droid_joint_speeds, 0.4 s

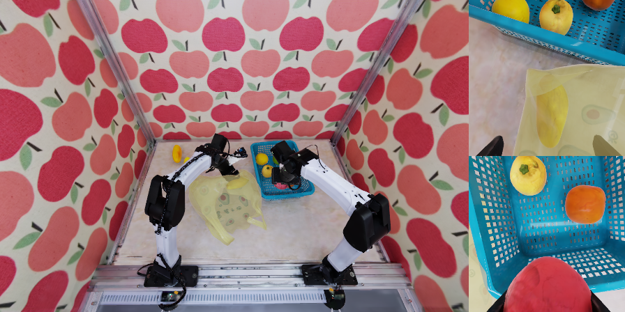R joints 29 97 87 -64 9 31, 336 -150 176, 30 -2 -95, -5 -100 0, 61. L joints -23 112 93 -43 22 36, 418 60 142, 25 -51 -83, -90 -43 0, 81. Camera -115 58 891, 64 0 -77, -1 -100 -1

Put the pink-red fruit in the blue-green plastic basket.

[-0.10, 0.39, -0.35, 0.57, -0.03, 0.00, 0.78, 0.00, 0.06, -0.09, 0.09, -0.01, -0.01, 0.15]
